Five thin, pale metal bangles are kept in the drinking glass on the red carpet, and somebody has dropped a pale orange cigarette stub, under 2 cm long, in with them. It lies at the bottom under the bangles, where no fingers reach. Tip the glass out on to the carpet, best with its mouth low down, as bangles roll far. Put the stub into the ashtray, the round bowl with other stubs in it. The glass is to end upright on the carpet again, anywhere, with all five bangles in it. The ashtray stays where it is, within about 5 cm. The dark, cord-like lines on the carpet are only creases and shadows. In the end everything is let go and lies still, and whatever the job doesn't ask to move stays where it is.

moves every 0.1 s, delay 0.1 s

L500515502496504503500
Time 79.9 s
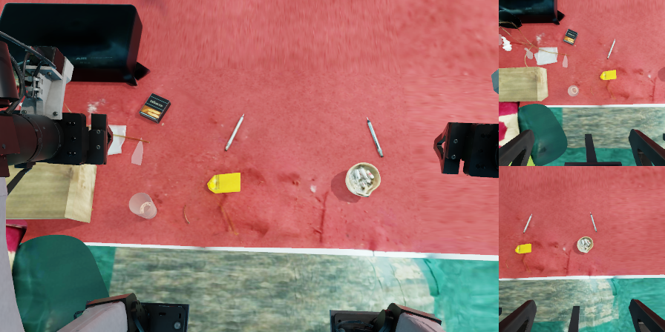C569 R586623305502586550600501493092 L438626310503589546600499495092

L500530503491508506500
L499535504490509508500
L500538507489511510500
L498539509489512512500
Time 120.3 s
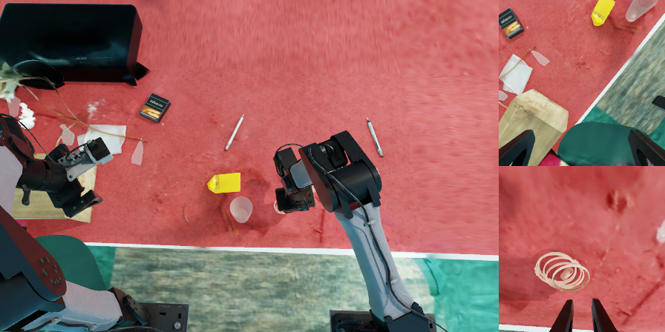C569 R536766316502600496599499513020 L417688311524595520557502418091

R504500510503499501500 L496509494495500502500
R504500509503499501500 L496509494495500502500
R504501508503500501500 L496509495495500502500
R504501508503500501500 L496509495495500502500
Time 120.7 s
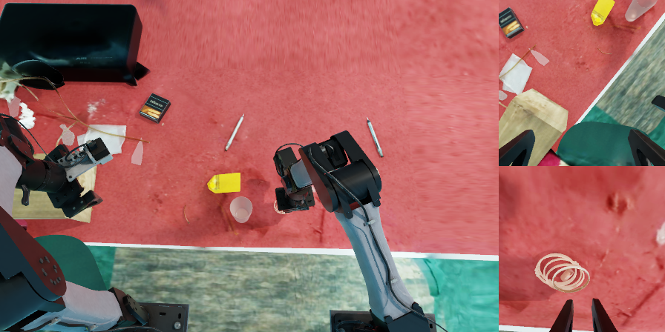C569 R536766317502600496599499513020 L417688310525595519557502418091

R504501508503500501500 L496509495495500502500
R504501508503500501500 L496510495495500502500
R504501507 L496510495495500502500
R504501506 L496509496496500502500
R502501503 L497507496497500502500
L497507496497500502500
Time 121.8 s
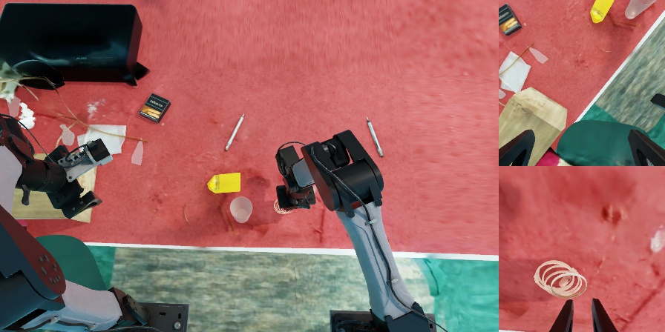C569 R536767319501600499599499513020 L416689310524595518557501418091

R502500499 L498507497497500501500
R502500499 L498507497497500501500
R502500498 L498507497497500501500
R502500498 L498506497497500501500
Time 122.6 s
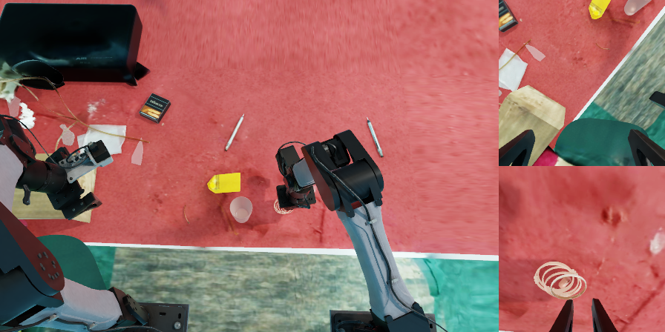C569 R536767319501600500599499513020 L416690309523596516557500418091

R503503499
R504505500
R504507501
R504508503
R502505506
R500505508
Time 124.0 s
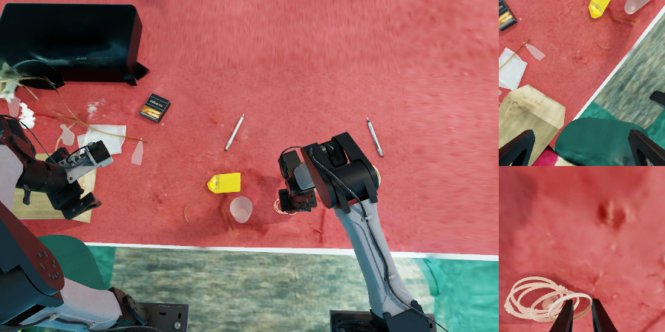C569 R538774319501600498599499513020 L416691309523596515557500418091

R500500500
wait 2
R500500500500500500495
R500500500500500500495
R500500500500500500493
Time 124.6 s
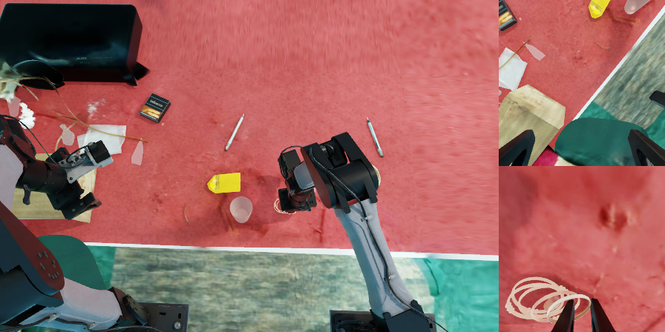C569 R538774319501600498599499513015 L416691309523596515557500418091

R500500500500500500494
R500500500500500500495
R501500500500500500495
R501500500500500500495
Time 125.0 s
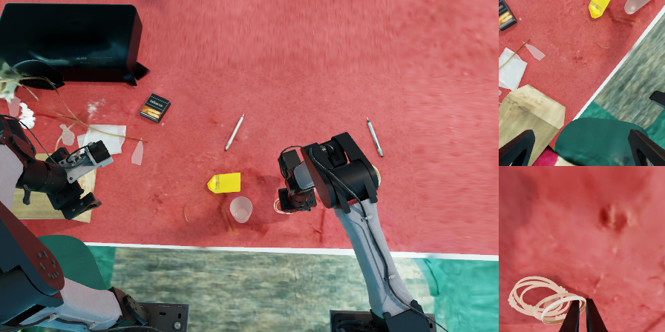C569 R538774319501600498599499513007 L416691309523596515557500418091

R501500500500500500495
R501500500500500500495
R501500500500501500495
R501500500500501500506
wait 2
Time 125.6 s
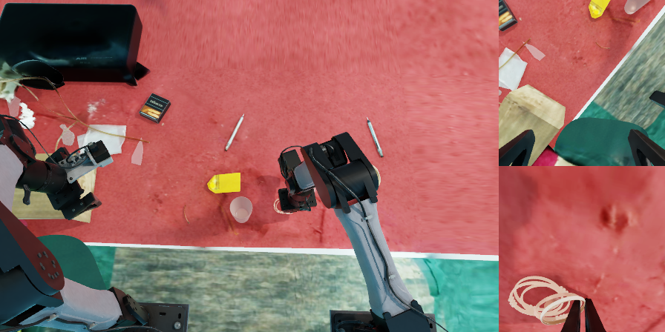C569 R538774319501600498599500514006 L416691309523596515557500418091

hold
R500487501
R499473502
R495454501500500498500
R490436504
R477423508504500494500
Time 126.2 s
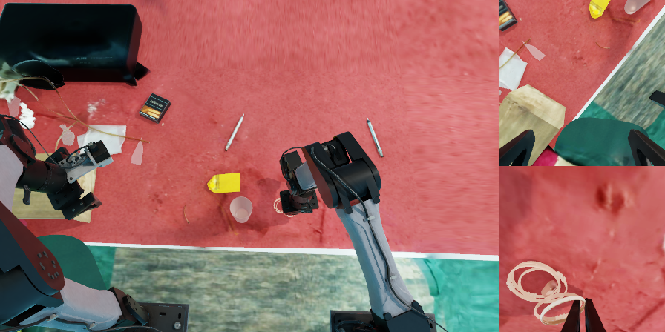C569 R539770316501600496599500513006 L416691309523596515557500418091

R469421505504500490500
R463426494502500486500
R465431485500501483500
R469441486500503483500
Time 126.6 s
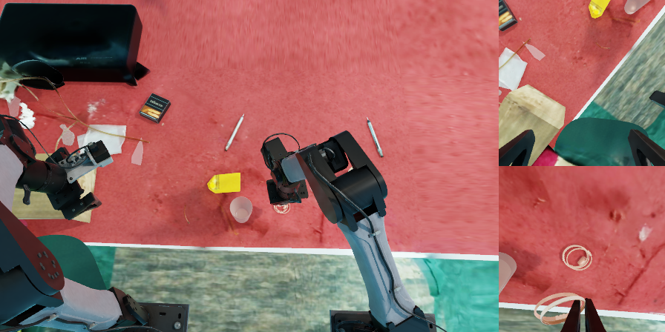C569 R528751319507600501598493516006 L416691309523596515557500418091

R469447490502504484500
R470453491503504486500
R468463489503504486500
R468471488502504486500
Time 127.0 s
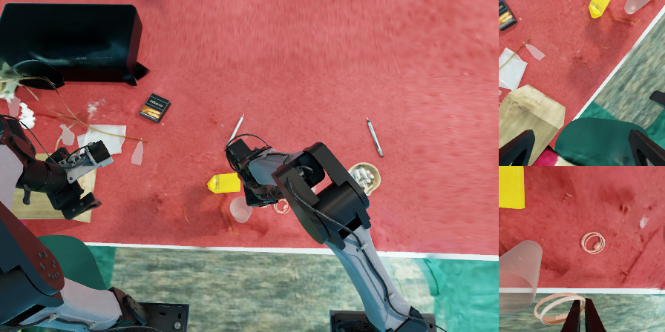C569 R516741316518598502597481516006 L416691309523596515557500418091

R472480487502503486500
R484491483499503486500
R499502481497503487500
R505506486497503489500
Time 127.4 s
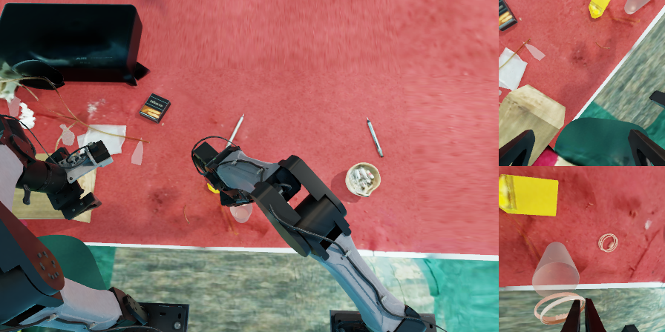C569 R503736315524597506596476514006 L416691309523596515557500418091

R504506492499502491500
R501504495500501493500
R499502495501500494500
R498500495501500494500
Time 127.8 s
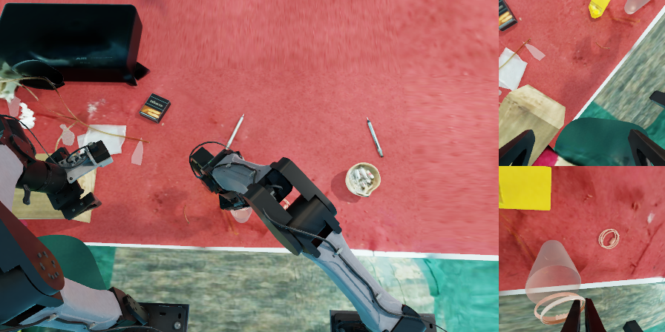C569 R504741314528596503595472512006 L416691309523596515557500418091

R498501495501500494500
R498501496500500494500
R499501495500499494500
R501498494500499494500
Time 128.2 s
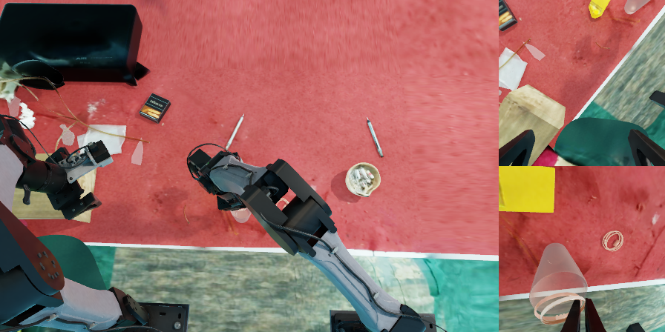C569 R502744315528596504595472512006 L416691309523596515557500418091

R502495493500499494500
R502493493500499494500
R502493494500499494500
R502493494500499495500
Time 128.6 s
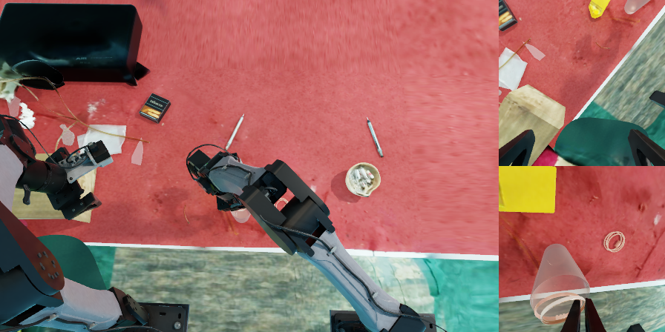C569 R502744314528596503595471512006 L416691309523596515557500418091

R502493494500500495500
R503494493500500495500
R503494493500500495500
R503494493500499495500
R503494493500499495500
R503494494500499495500
R503493494500499495500
R503493493500499495500
R503494493500499495500
R503494493500499495500
R503494493500499495500
R503494493500499495500
R503493493500499495500
R503494494500499495500
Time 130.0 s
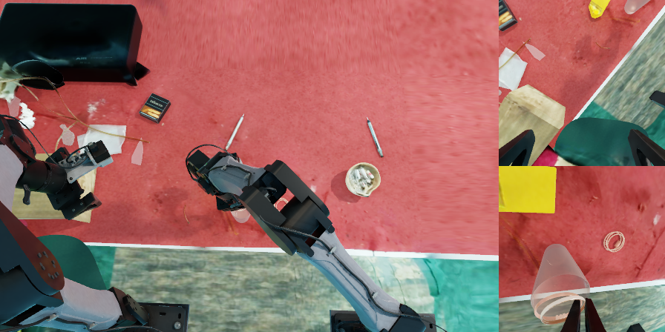C569 R502744314529595504595470512006 L416691309523596515557500418091

R503494496500500496500
R503495498500500497500
R502495499
R502495499
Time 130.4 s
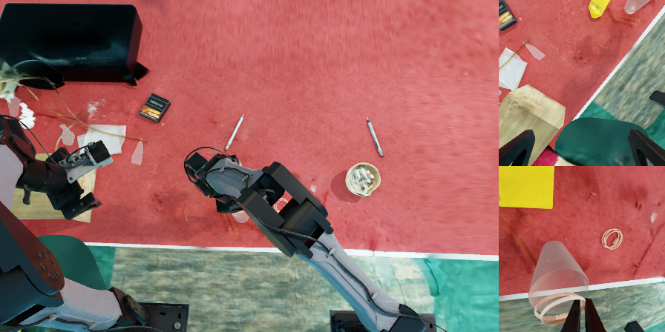C569 R502743313531595504594469513006 L416691309523596515557500418091

R501495499
R501496499
R500505499
R499514498
R498522498
R497526499
R495526502
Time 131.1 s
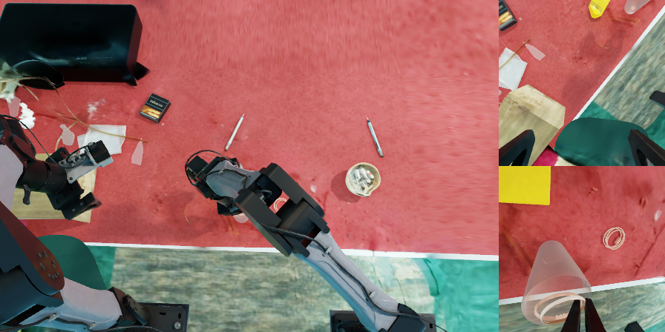C569 R503748312533594502593467514006 L416691309523596515557500418091

R492524505
R492515505503501501500
R493508505
R493501505503500501514
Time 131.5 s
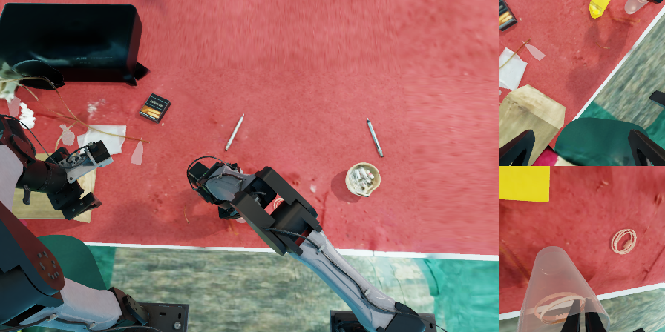C569 R503755311534594501593466514006 L416691309523596515557500418091

R494499504503500501507
R495500503
R496500503
R496500504
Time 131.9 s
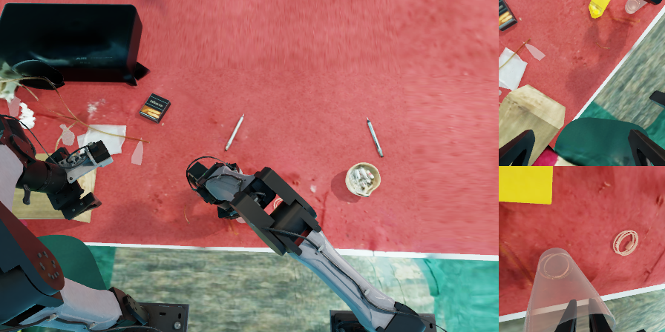C569 R503756311534594502593466513013 L416691309523596515557500418091

R496499503
R496500503
R493489504
R489479505
R486463505
R484446505
R495444509503506503514
R504444516504511507514
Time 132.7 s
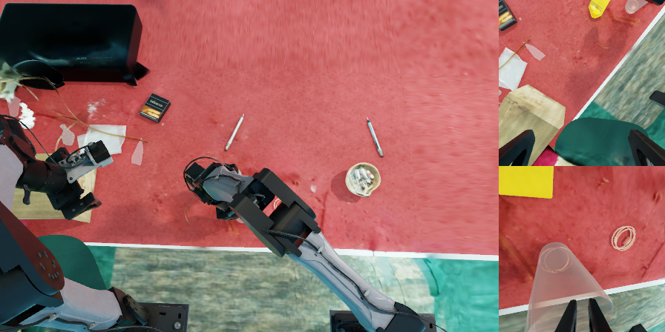C569 R501750311535594501593465513020 L416691309523596515557500418091

R519458518505517510507
R531475517504522512500
R533491520504525514500
R526497522506526516500
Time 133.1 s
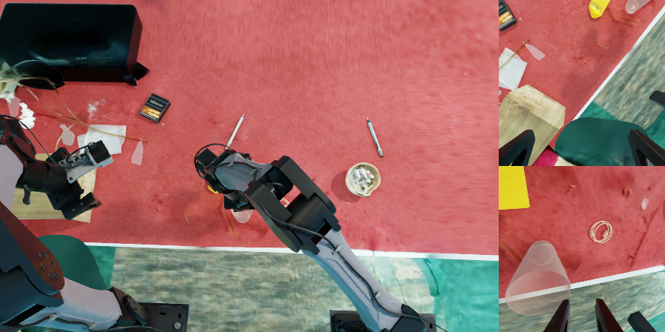C569 R513743313531595496595469496027 L416691309523596515557500418091

R516501524508525518500
R511503525510524519500
R505508525510524519500
R503513525511525519500
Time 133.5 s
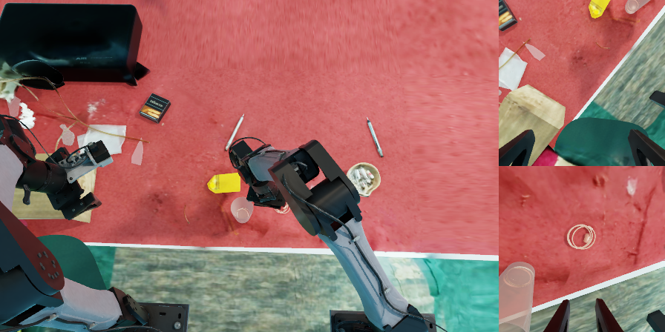C569 R522749314522597492594477474027 L416691309523596515557500418091

R498518524510524518500
R497521521509521517500
R495519517507516514500
R496524509504510509500
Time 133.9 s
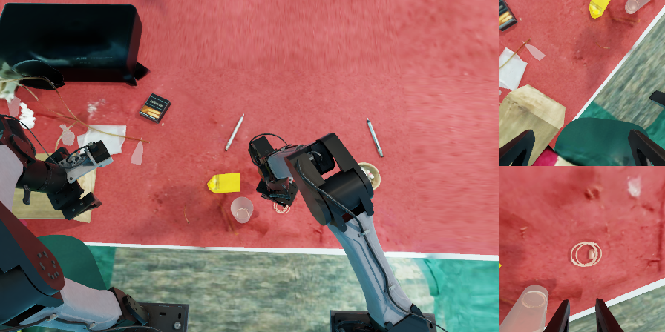C569 R525754320508600497588492453027 L416691309523596515557500418091

R496524503502506506500
R496522503501503505500
R495516506502503505500
R493511510503502505500
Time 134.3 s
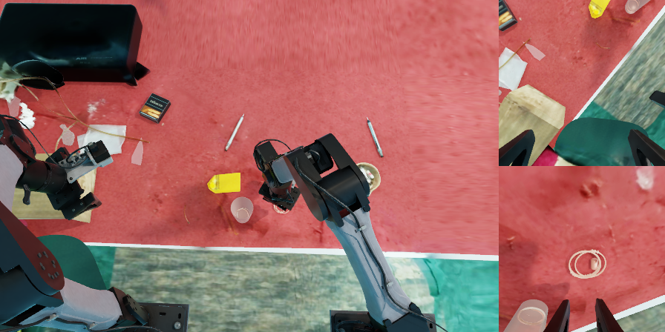C569 R526761318505600496585494448027 L416691309523596515557500418091

R492509513504502505500
R492508514504502505500
R493509513503502505500
R494509511502502504500
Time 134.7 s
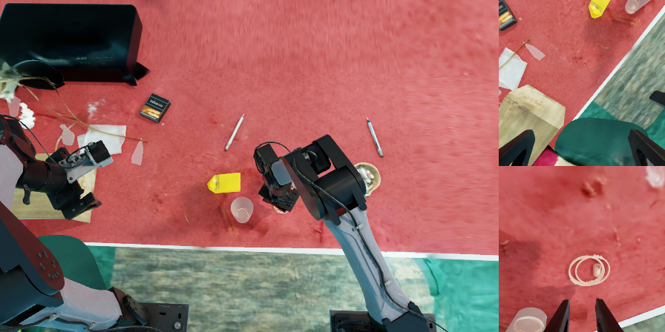C569 R526765319504600497585495448027 L416691309523596515557500418091

R494506510502502504500
R495503510502502504500
R495501509502502504500
R495501509502502504500
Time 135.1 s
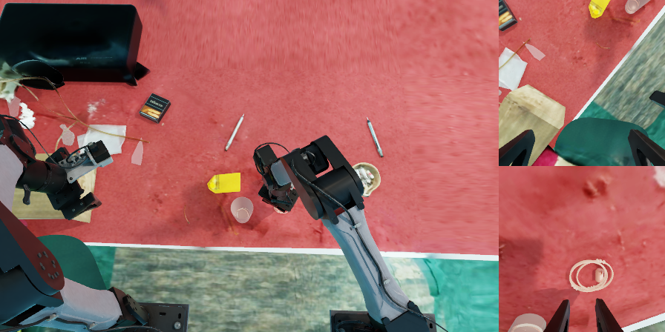C569 R525767319504600497585495448027 L416691309523596515557500418091

R495501509502502504500
R495501509502502504500
R495500509502502504500
R496500508502501504500
R497500505502501503500
R498500503
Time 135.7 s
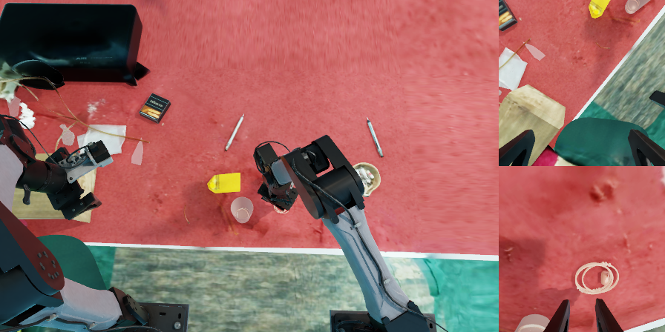C569 R525767321502600498585497447027 L416691309523596515557500418091

R498500502
hold
hold
hold
